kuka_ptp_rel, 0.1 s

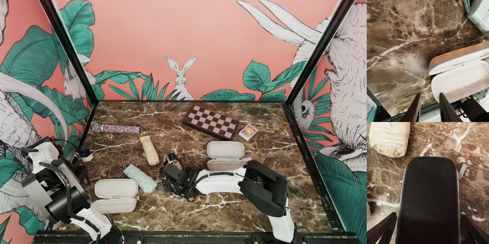R joints 65 116 71 -15 24 36, 257 89 26, 56 23 -80, 38 -92 0, 92. L joints 43 95 69 -76 9 53, 194 447 94, -5 -27 -96, -15 -95 28, 26. Camera -133 55 895, 63 0 -78, 1 -100 0

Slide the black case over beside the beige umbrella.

R: GRIP(89.8)
L: GRIP(26.0)
